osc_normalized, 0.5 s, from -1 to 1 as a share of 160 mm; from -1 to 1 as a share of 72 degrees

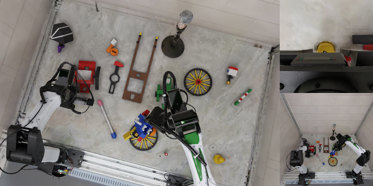R 253 -53 228, -18 50 -84, 29 85 44, 32. L 274 327 21, -1 1 -100, 100 1 -1, 56. Camera 236 -15 1139, 13 3 -99, 24 -97 0

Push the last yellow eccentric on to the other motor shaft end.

[0.000, 0.000, 0.000, 0.000, 0.000, 0.000, 0.57, -0.002, 0.005, 0.003, 0.000, 0.000, 0.000, 0.50]
